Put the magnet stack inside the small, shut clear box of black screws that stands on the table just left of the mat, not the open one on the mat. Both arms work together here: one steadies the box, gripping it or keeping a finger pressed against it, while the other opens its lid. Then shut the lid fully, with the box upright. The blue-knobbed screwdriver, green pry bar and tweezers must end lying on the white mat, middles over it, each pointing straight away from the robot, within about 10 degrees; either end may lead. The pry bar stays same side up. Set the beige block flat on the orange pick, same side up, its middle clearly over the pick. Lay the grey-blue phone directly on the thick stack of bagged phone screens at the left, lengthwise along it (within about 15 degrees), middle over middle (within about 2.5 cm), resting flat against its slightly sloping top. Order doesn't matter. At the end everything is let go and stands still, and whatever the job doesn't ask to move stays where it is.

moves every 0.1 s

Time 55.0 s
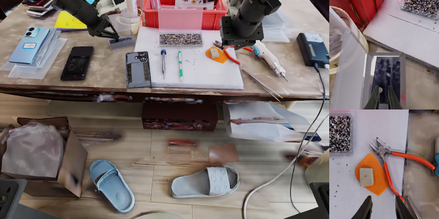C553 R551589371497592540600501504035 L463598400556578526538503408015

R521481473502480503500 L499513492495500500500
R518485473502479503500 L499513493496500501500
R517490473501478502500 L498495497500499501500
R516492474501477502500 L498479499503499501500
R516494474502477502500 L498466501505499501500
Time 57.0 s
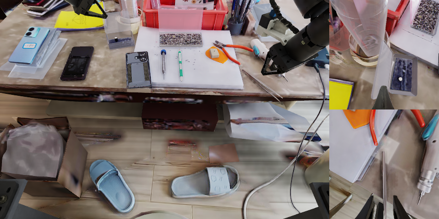C553 R571592350482593533588500547028 L455586409565573522540492409000

L503480506506502498500
L503482507506501498500
L502480508507501498500
L502477508507501498500
L502478508507501498500
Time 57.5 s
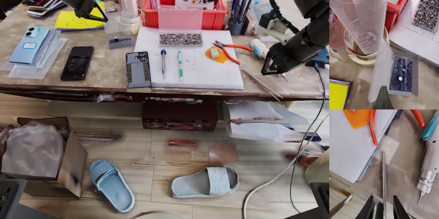C553 R571592350482593533588500547028 L455589409565574520540490409000

L503480508507501498500
L503482508507501498500
L503479509507501498500
L502477509507501498500
L502477509508501498500
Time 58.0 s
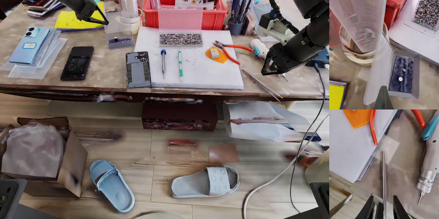C553 R571592350482593533588500547028 L455592408565574518539488409000

L502474510508501499500
L502471510509501498500
L502471510509501498500
L501474508508501499500
L502476507507501499500
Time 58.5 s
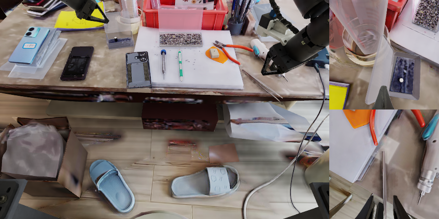C553 R571592350482593533588500547028 L455590410565573520539491408000

L502479506506501499500
L501485503504500499500
L500491500
L500492499
L500493499
